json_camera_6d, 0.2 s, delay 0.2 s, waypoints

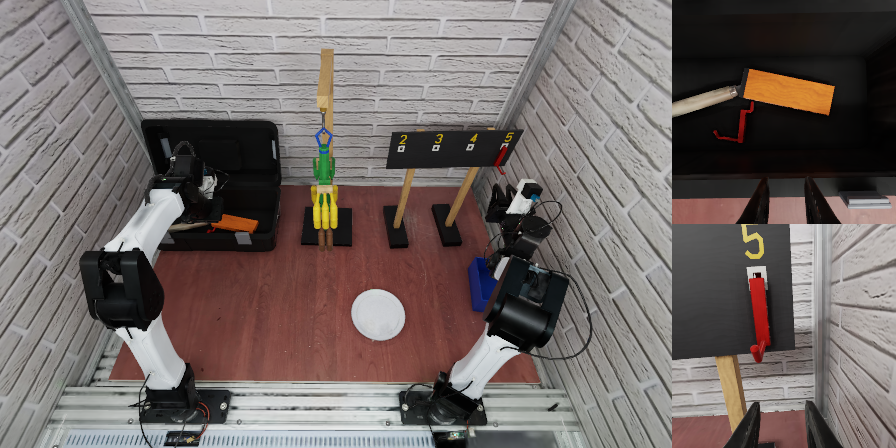R 451 -95 882, 2 -88 48, 100 5 6, 34. L -355 -24 948, -1 20 98, 100 2 0, 26. Camera 904, 1 -62 -79
{"right": {"position": [0.451, -0.095, 0.882], "rotation": [0.075, -0.479, -0.875, 0.997, 0.053, 0.056], "gripper": 0.034}, "left": {"position": [-0.355, -0.024, 0.948], "rotation": [0.016, -0.979, 0.203, 1.000, 0.018, 0.004], "gripper": 0.026}}

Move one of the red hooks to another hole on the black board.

{"right": {"position": [0.440, -0.115, 0.840], "rotation": [0.045, -0.344, -0.938, 0.998, -0.026, 0.057], "gripper": 0.035}, "left": {"position": [-0.354, -0.024, 0.948], "rotation": [0.005, -0.978, 0.210, 1.000, 0.008, 0.011], "gripper": 0.026}}
